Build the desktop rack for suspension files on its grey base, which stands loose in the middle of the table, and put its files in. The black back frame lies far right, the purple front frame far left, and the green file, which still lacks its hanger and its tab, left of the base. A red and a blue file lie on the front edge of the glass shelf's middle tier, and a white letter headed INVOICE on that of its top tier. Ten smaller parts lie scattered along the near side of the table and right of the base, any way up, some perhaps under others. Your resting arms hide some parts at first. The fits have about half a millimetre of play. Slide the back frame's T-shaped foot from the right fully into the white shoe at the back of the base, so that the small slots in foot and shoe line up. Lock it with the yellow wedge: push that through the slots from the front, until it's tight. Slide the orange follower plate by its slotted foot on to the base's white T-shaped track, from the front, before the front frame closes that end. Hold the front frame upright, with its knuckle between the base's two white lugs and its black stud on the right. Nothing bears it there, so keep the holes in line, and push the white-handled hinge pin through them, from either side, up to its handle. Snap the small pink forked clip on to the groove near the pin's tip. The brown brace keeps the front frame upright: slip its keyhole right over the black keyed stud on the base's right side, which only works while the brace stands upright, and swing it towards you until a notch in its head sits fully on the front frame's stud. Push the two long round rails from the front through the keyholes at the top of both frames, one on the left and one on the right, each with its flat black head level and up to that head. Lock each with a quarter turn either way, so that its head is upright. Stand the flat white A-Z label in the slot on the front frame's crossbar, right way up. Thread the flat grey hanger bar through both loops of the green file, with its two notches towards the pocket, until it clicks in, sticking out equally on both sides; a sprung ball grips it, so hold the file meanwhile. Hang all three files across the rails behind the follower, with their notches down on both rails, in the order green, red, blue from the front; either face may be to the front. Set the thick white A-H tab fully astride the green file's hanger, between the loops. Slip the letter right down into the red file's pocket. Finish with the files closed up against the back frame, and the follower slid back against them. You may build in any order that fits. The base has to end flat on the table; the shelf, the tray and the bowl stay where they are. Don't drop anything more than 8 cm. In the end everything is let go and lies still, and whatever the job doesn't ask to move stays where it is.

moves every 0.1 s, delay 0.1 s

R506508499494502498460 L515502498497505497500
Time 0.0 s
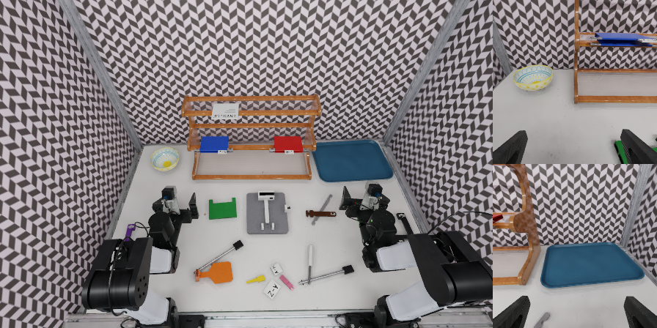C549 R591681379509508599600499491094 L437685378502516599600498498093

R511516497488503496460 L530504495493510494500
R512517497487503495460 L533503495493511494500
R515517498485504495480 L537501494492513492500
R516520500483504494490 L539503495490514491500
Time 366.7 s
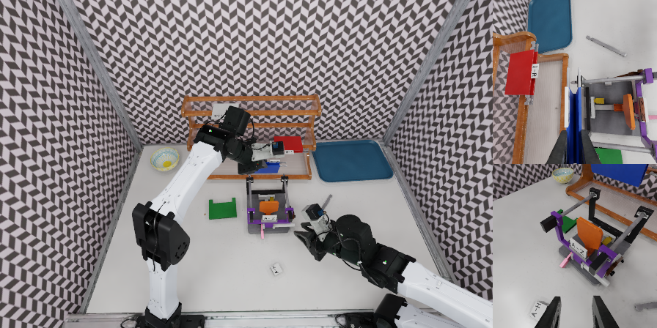C549 R533675339437551558570506571032 L511654383559577526501531405014

L513505486488501497490
L509502491492501496490
L505502493494501496490
L504502496496501496490
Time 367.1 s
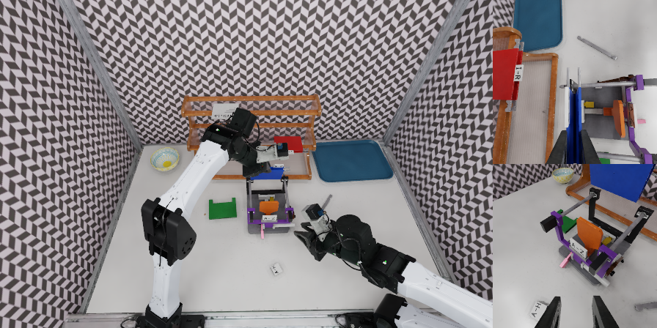C549 R533675339437551558570506571032 L514657382559579519502522403014

L503505497496501496490
L503506498497501497490
L504506497497501497490
L504503497497501497490
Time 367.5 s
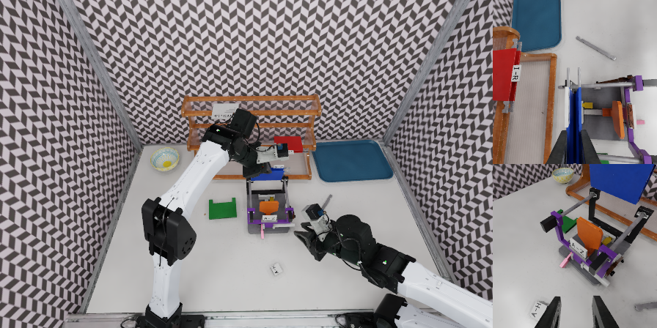C549 R533675339437551558570506571032 L514658382559579518502522402014

L504502497497501497490
L504502497497501497490
L504501497497501497490
L504500496498501496490
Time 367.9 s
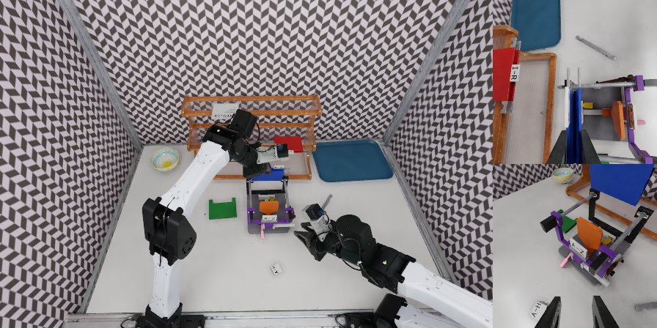C549 R533675339437551558570506571032 L514659382559579518502521402014

L503500497498501497490
L502500498
L501496499
L500496499
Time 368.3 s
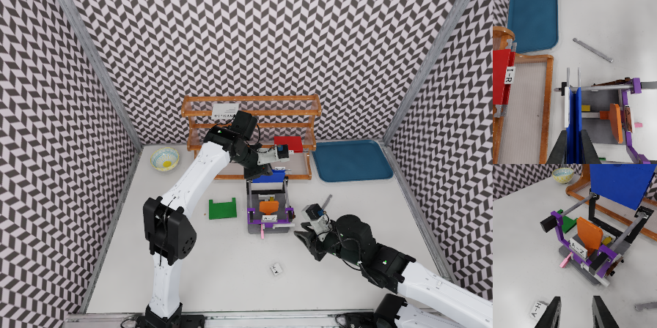C549 R533675339437551558570506571032 L515660381561578516501519402014

L500497500
L499497500
L499497501
L499497500
L499497500
L499497500
L499497500
L499500501500500499490
L499503502499499499490
L500506503498500499490
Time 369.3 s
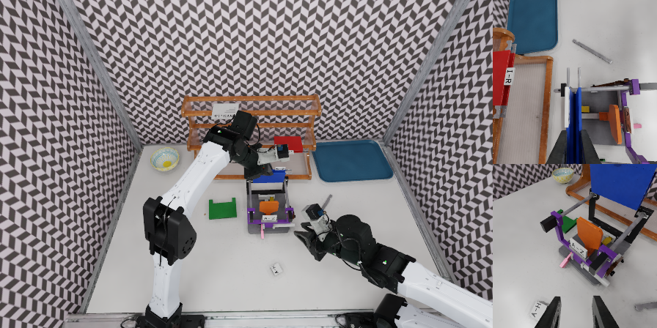C549 R533675339437551558570506571032 L515659381561578516501519402014

L500510502497500499490
L501513502496500500490
L501516502496500500490
L501517502495500501490
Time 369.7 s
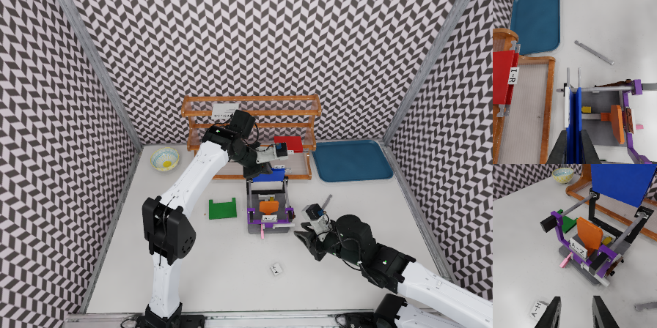C549 R533675339437551558570506571032 L515659382562577516502519402014

L501520503495500501490
L501522503494500502490
L501521503495500502490
L501518502496500502490
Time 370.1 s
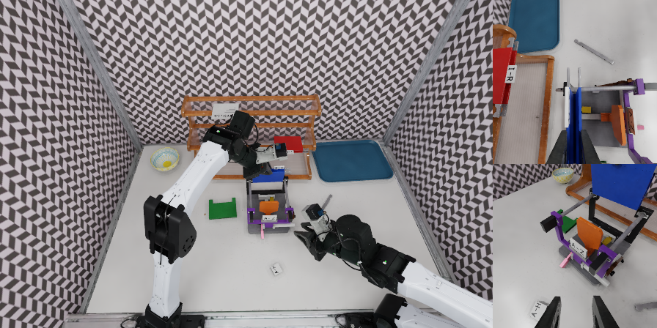C549 R533675339437551558570506571032 L515661383562577515503517401014

L501513501496500501490
L501511500497500501490
L501511500497500501490
L501512500497500501490
L501511500497500501490
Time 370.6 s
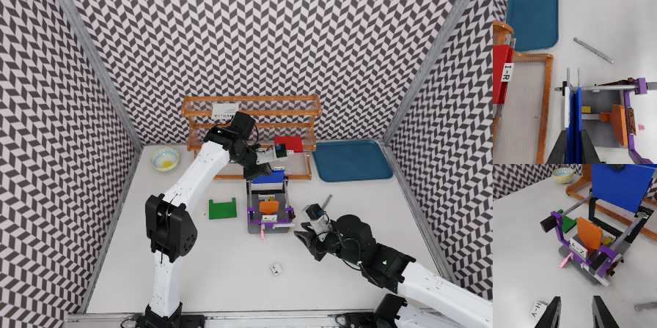C549 R533675339437551558570506571032 L515663383562577514503516401014

L500509500
L500506499
L500503499
hold
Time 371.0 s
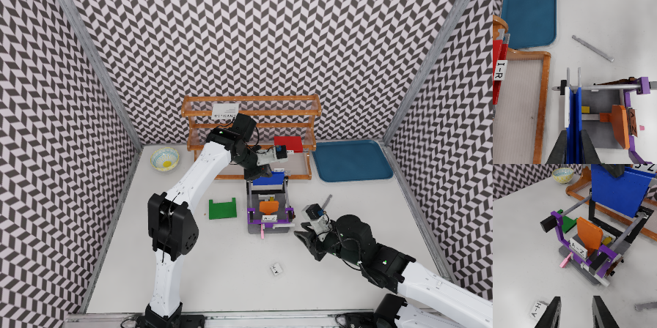C549 R533675339437551558570506571032 L515665383561578512503513401014

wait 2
L500503500499501500490
L501507501498501499490
L500511502497501499490
L500514503496501500490
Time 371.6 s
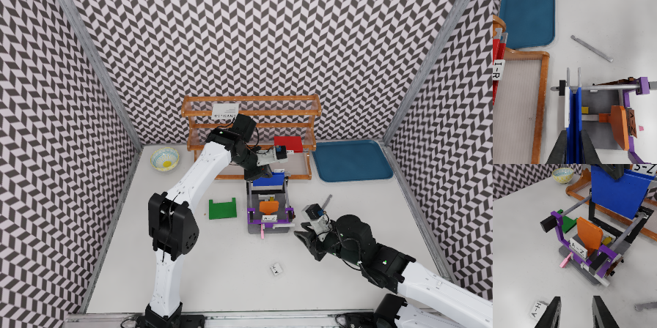C549 R533675339437551558570506571032 L515666383562578511502512401014

L500514504497501500490
L501513504497501500490
L501509503
L501507503499501499490
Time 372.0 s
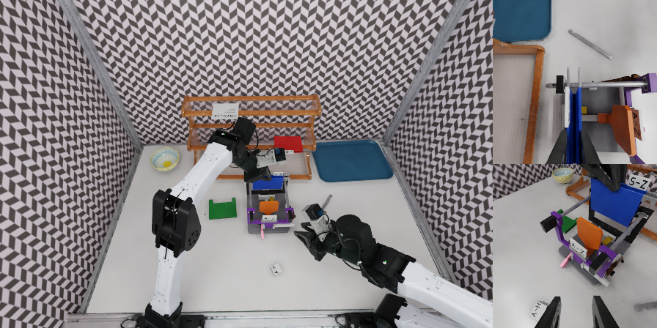C549 R533675339437551558570506571032 L515671384561579507503507400014

L501508504499501499490
L501510504498501500490
L500509503
L500507503
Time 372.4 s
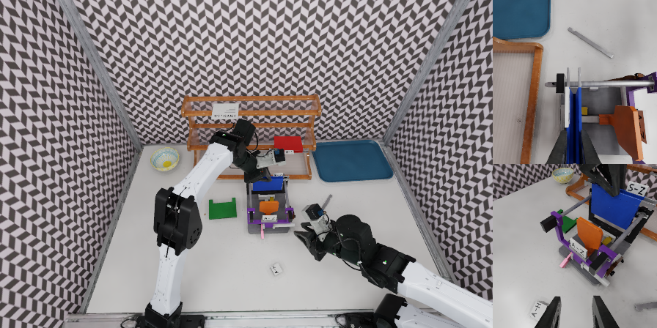C549 R533675339437551558570506571032 L515675385562579505503504400014

L501502503500501499490
L501501503
L501504503499501499490
L500506503
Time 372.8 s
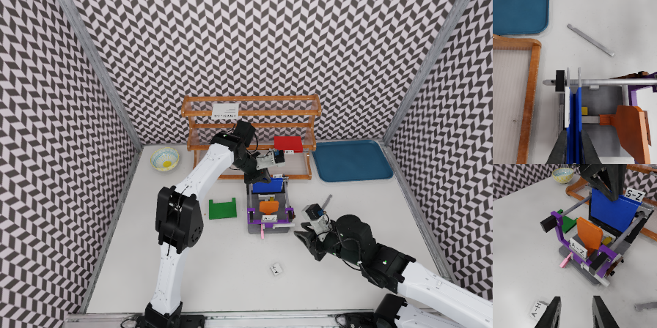C549 R533675339437551558570506571032 L515677385562579504503502400014

L500505503
L500501502
L501498501
L501498501
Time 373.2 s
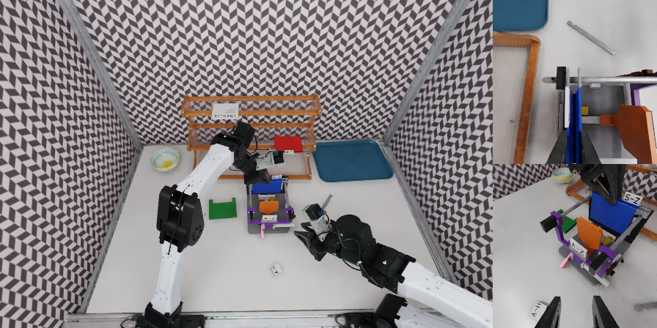C549 R533675339437551558570506571032 L515679386562579503503501400014

L501498500
L501498500
L501498500
hold
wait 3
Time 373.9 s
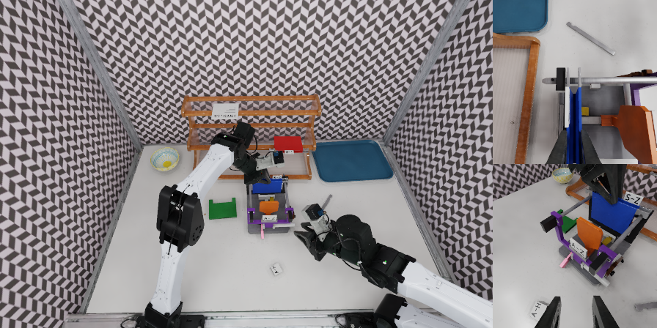C549 R533675339437551558570506571032 L515679386562579503502502400014

hold
hold
hold
hold
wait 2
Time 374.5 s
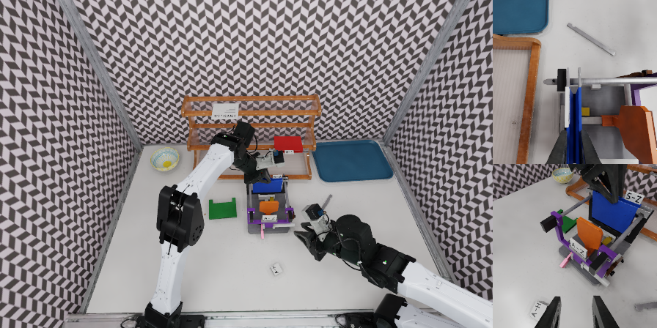C549 R533675339437551558570506571032 L515678386562578503502502400014

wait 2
L500501499
L500502499
L500503499499500500490
L501504499
L501504500
L501505500498500500490
L500506500
L500506500
L499505499498500501490
L499505499
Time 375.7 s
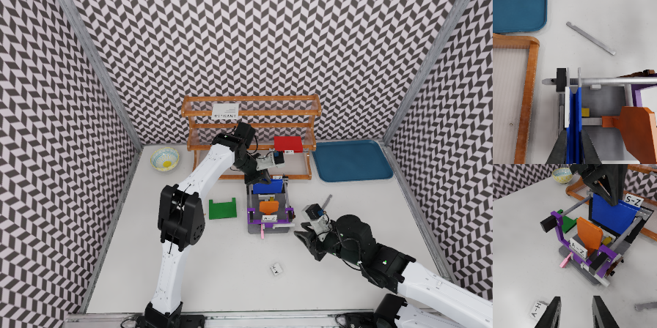C549 R533675339437551558570506571032 L515680386562578502502501400014

L499504500
L499503499
hold
hold
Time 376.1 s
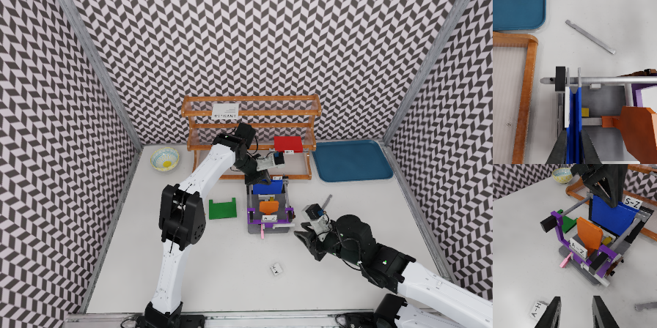C549 R533675339437551558570506571032 L515681386562579501502500400014

hold
R502495512507499498500 L499501499500500500520
R503489525515498495500 L499501499500500500520
R502483533521497494500 L498496500500500500517
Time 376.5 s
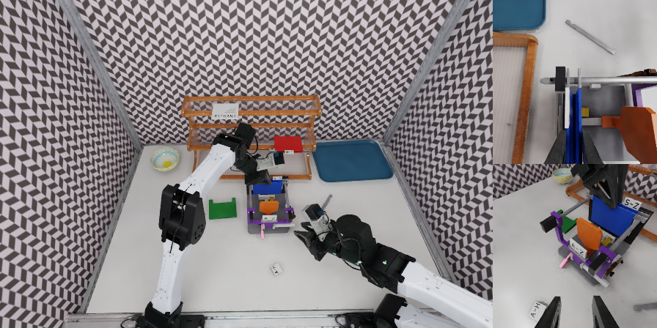C549 R534675341437550559570503571032 L515681386562579501502500400025

R499478535525495494500 L496492500
R496473534527493494500 L494486500
R496472533528493493500 L492481501
R497475533528493491500 L490479500
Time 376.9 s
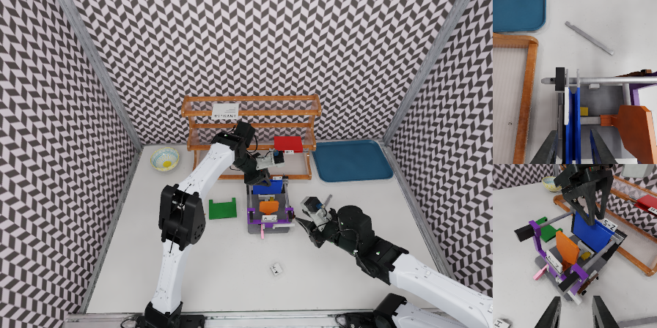C549 R536673351440543568569484571032 L515678386562578501502500400033

R498476533529493490500 L490481498
R498477534529493489500 L482484494497497501500
R498477533529493488500 L474485491496494502500
R498478532528492488500 L464487487495491502500
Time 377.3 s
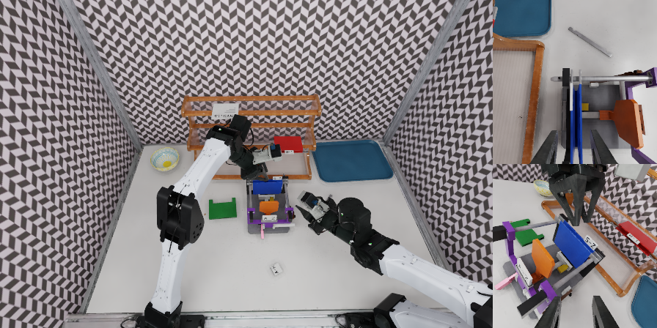C549 R537671361442534574562460568032 L512673387562578502503500400033

R498477531528493488500 L457481482496490502500
R497477523523494492500 L466478485499491501500
R496479520521494493500 L467479485500492500500
R496481520519494493500 L466487482498492501500
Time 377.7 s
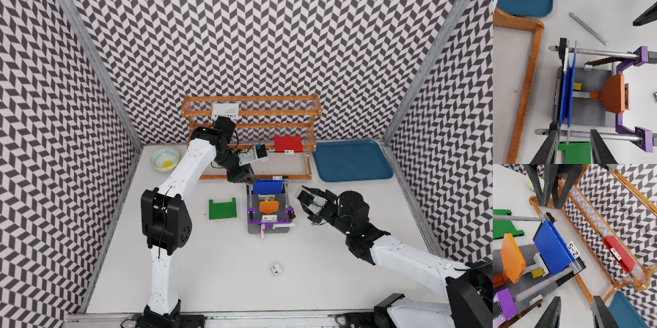C549 R538669370441525577552439559032 L499669382561579504512495401033

R498484522519495492500 L460492480496491501500
R498487523519495491500 L457492480497490501500
R498488522519495491500 L458492478498491501500
R498488522519494491500 L459493477498491501500
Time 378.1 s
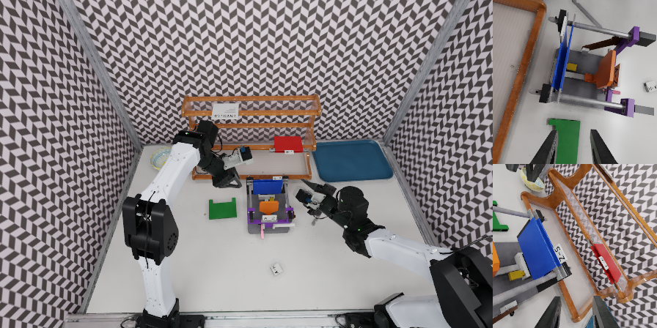C549 R538669376441520578545428552032 L488670377559581505521490403033

R499489525521494489500 L474493484499495501500
R499489528523494488500 L487494490
R499492530524493487500 L497496493
R499493530524493486500 L499496494
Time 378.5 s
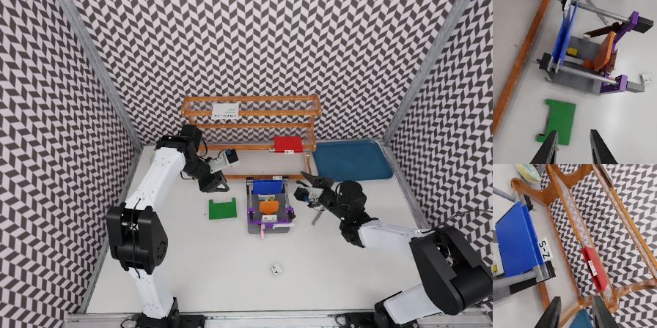C549 R539669385440513579535416541032 L479669374558581507527489404033

R500493530525493485500 L500496493
R499494530525492485500 L500496493
R499496528524492485500 L499496494
R499498525521493487500 L499496496
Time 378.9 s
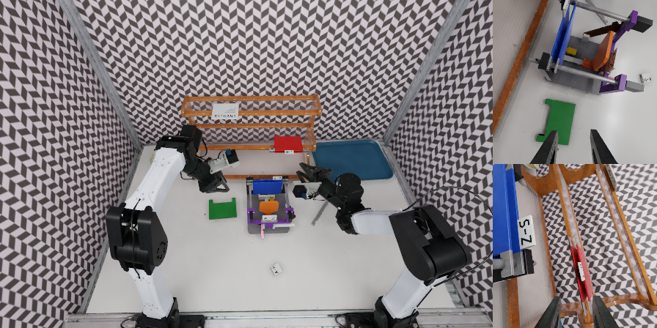C549 R540670395438506578521405524032 L479669373558581507527489404033

R498499519517494489500 L499498498
R498500515514494491500
R498502512510495492500
R499504510508496494500
